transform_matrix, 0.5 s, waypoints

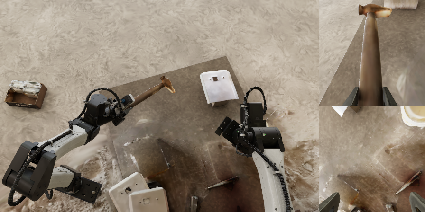R 330 -190 228, 27 14 -95, -27 -94 -21, 92. L 360 223 121, 75 -42 -51, -58 -78 -22, 31. Camera -4 0 1064, 39 10 -91, 32 -95 4
right matrix: 0.924 -0.265 0.274 0.330 -0.310 -0.941 0.135 -0.190 0.222 -0.210 -0.952 0.228; gripper: 0.092
left matrix: 0.305 -0.583 0.753 0.360 -0.466 -0.781 -0.416 0.223 0.831 -0.224 -0.509 0.121; gripper: 0.031

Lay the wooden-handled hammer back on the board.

right matrix: 0.925 -0.266 0.273 0.330 -0.310 -0.941 0.135 -0.190 0.221 -0.209 -0.953 0.228; gripper: 0.093
left matrix: 0.209 -0.597 0.774 0.349 -0.261 -0.797 -0.545 0.106 0.942 -0.088 -0.322 0.149; gripper: 0.000
